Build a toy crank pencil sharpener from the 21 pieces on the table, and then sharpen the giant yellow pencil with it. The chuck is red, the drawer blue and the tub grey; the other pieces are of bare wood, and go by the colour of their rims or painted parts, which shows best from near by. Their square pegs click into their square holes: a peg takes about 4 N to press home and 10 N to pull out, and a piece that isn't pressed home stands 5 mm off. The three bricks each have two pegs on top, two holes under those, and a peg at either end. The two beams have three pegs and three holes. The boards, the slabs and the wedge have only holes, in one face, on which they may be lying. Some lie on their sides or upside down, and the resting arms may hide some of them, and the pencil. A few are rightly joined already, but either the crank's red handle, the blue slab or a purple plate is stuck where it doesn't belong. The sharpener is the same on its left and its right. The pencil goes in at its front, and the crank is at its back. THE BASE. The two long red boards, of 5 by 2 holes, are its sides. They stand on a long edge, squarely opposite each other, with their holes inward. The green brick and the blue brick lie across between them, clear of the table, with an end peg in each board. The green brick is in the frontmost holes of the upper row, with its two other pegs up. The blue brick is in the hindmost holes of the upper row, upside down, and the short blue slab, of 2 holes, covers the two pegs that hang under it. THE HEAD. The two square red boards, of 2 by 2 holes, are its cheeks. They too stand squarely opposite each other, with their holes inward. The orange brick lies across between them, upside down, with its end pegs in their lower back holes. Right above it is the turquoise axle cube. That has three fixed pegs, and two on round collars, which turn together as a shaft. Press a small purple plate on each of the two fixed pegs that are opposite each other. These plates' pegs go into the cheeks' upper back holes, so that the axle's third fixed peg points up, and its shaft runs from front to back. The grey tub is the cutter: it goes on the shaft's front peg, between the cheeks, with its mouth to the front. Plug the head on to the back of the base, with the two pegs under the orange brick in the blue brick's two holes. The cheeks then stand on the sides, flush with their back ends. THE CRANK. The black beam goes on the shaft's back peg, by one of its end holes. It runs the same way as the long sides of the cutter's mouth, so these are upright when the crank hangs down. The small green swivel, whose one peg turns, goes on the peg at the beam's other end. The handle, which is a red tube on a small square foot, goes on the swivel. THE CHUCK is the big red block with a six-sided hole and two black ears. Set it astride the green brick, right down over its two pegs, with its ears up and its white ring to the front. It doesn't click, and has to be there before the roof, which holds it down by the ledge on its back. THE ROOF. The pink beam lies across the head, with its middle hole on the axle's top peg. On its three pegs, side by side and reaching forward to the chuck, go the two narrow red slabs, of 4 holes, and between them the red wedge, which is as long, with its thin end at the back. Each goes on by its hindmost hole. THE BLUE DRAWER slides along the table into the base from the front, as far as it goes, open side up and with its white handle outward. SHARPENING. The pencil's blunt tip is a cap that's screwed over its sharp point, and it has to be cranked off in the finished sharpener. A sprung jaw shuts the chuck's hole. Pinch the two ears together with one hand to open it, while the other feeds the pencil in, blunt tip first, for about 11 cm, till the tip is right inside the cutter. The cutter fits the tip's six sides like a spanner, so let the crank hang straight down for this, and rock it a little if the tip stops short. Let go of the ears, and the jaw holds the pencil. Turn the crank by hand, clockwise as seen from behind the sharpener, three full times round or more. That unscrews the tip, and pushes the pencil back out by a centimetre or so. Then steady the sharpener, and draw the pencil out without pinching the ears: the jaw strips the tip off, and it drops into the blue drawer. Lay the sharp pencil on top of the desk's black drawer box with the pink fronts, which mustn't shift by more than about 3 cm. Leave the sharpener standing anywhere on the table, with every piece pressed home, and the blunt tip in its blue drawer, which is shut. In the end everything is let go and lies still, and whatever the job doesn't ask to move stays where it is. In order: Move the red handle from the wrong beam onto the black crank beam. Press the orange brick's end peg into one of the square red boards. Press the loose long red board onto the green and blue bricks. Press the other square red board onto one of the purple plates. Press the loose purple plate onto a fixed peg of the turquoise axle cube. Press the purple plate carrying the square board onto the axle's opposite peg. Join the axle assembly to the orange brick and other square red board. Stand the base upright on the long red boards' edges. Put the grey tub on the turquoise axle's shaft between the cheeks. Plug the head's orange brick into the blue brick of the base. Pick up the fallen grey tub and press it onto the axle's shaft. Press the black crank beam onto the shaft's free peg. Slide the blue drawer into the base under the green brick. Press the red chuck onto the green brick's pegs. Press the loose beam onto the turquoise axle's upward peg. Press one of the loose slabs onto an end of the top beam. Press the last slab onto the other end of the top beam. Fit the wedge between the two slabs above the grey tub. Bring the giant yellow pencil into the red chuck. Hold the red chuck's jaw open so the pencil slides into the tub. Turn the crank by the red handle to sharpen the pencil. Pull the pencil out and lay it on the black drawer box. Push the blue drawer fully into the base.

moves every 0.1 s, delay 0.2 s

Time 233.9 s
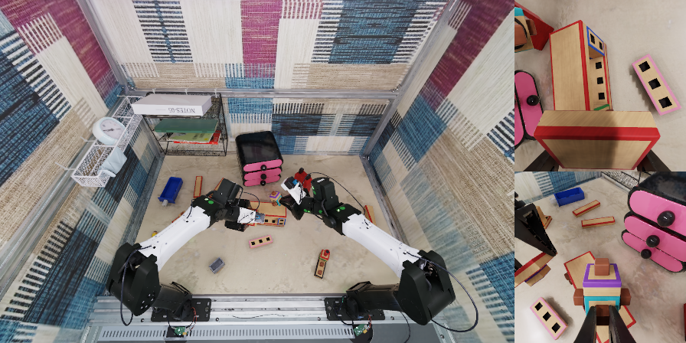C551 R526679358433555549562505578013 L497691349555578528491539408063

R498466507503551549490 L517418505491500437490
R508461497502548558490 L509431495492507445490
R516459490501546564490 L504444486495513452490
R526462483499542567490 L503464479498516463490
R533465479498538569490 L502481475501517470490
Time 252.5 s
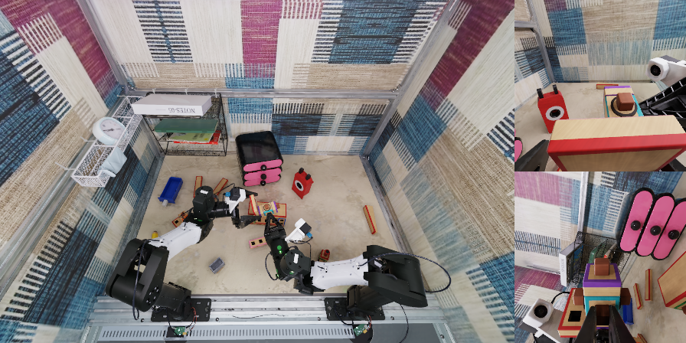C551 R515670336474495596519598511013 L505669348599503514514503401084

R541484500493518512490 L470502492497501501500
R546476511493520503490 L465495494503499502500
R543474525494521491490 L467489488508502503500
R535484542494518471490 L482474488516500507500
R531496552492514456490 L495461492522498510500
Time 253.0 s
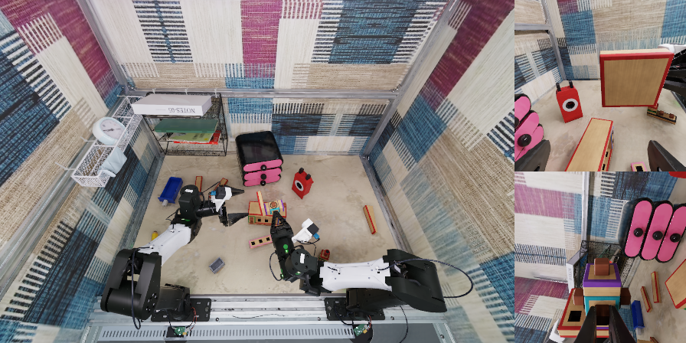C551 R520664334478495598512599507013 L494668351598503520520505402084

R533507554488508446490 L516466492510493513500
R535511552485503441490 L528482491494488514500
R543515545481499441490 L531509482477484518500
R549519539477497442490 L524525479468480521500
R558522527473494445490 L509535470467477526500
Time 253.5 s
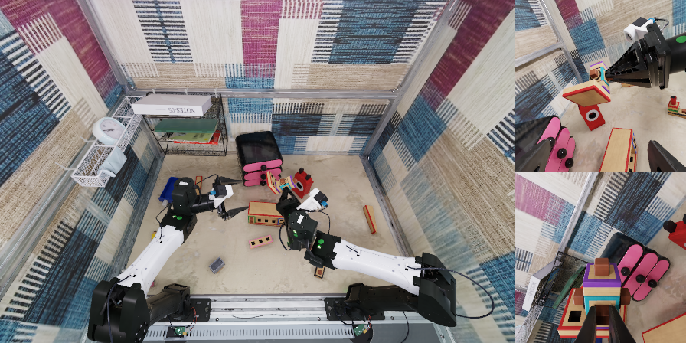C551 R531654354490513599554584495013 L495652349595508530526529408084

R565523518470492448490 L498539462467476529500
R571524502467490454490 L480540456473476533500
R573523490464488459490 L468539452479476537500
R569522473462486468490 L454535454490480540500
R565520461460485474490 L446529456498484543500
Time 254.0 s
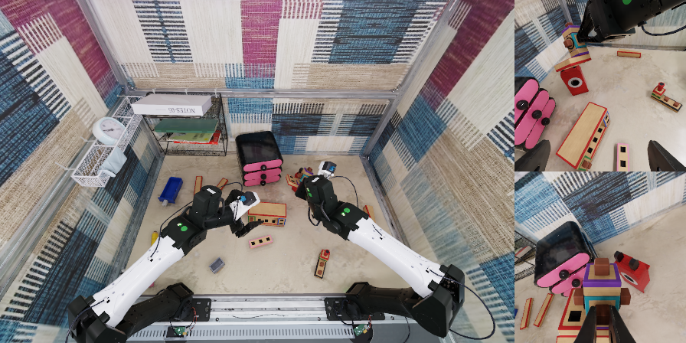C551 R552657364497551586591537482013 L503658336579544543541514410084

R551518448458484486490 L443520468512491546500
R540514439457484495490 L445511476522498548500
R512511443457488508490 L458504488531507548500
R489512450457491517490 L469497497537514548500
R458515470460498524490 L487493504541520547500
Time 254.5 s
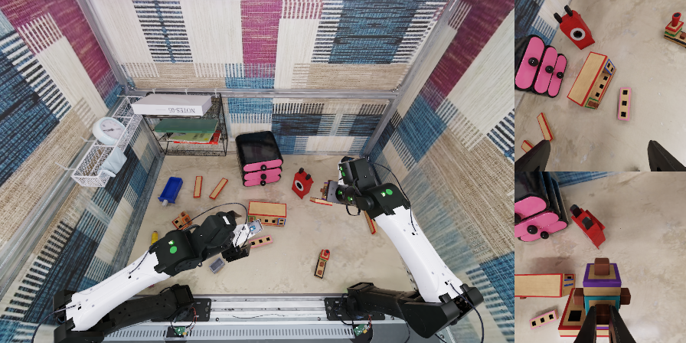C551 R570657351491584554598517489013 L492663322549566557536544418084

R439515486463505527490 L499493506543524547500
R429515499466511525490 L510496506543525548500
R423514505469514523490 L518494506543525548500
R433512506472515518490 L522495510539521544500
R442511507476515514490 L523497515535517540500
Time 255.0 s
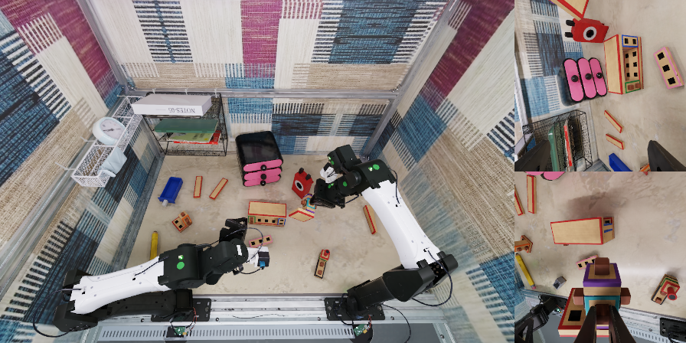C551 R549661344458590511588543481013 L494661320537551577482586452084

R456508509481514509490 L517499522524511528500
R465507509485512506490 L514501526515507517500
R476507510489510503490 L508500524508504508500
R484508510492508501490 L508502518504505505500
R489509511494507500490 L508504507501506504500
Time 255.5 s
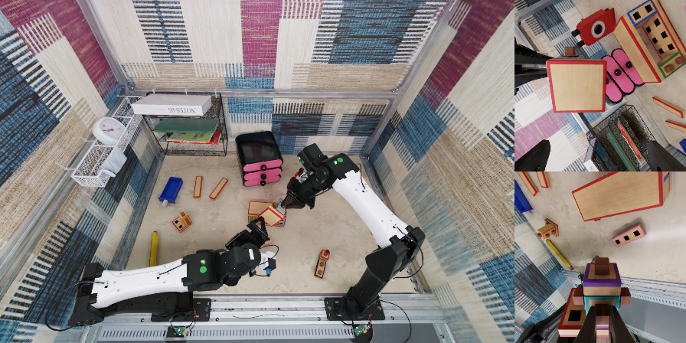C551 R526664342442581490576550458013 L502662327533535588446583488084

R490510511496506499490 L506505501499506503500
R494510512498505498490 L505507497498506503500
R498510513500505497490 L503508497498505504500
R502509514501504496490 L502509497497505504500
R503509515502504496490 L501510497497504504500
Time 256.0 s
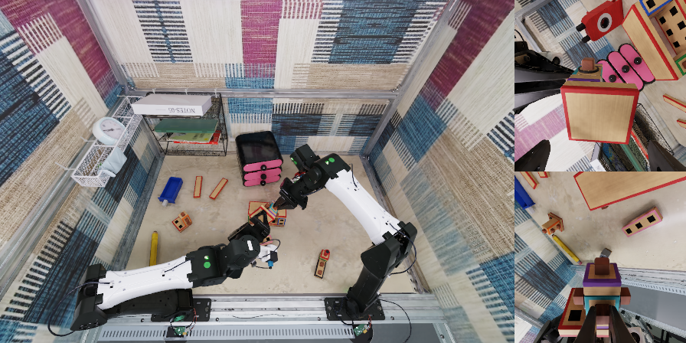C551 R521664341438577486572549451013 L504661331534531589445583492084

R504509514502503496490 L501510497497504504500
R504511513502503496490 L500510497497504504500
R504511513502503496490 L500510497497504504500
R504511513502503496490 L500510497497504504500
R505511513502503496490 L500510497497504504500
R505511513502503495490 L500510497497504504500
R505511513502503495490 L500508497498503503500
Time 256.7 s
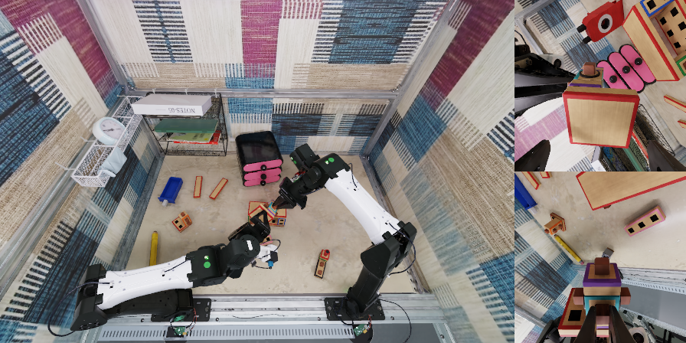C551 R520664341437576486571550450013 L504661331535532588445583492084

R505511513502503495490 L499507497498503503500
R505511513502503495490 L499507497498502503500
R505511513502503495490 L499506497498502503500
R505511512502503495490 L499506497498502503500
R505508511502503497490 L499506497498502503500
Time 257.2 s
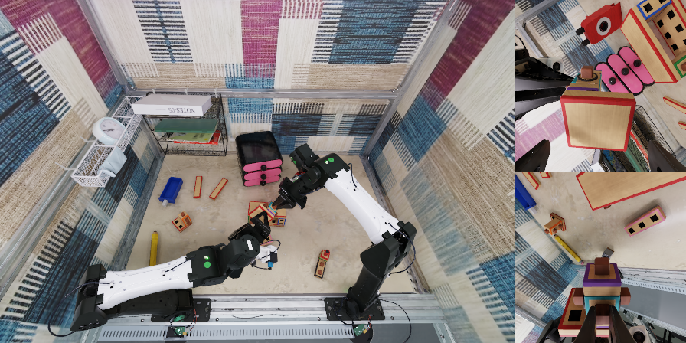C551 R520664342437577486571549450013 L505662331536532588445583492084

R504504507502502498490 L499506497498502503500
R503502505 L499506498498502503500
R503502504 L499505498498502503500
R503502504 L499504498
R503502504 L499503498
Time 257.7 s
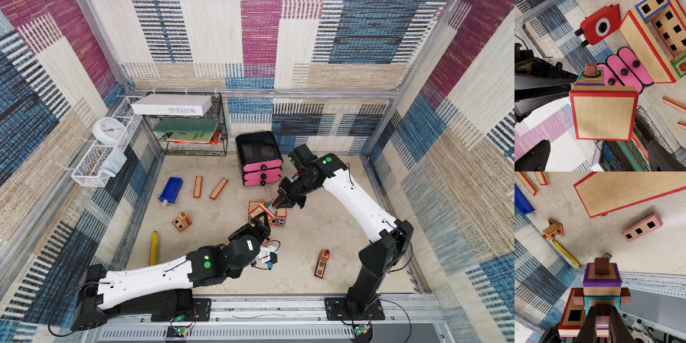C551 R520666343439578487572548450013 L505662330536533587444582492084

R503502504 L499502499
R503502503 L499502499
R502501503 L499502499
R502501502
L499502499
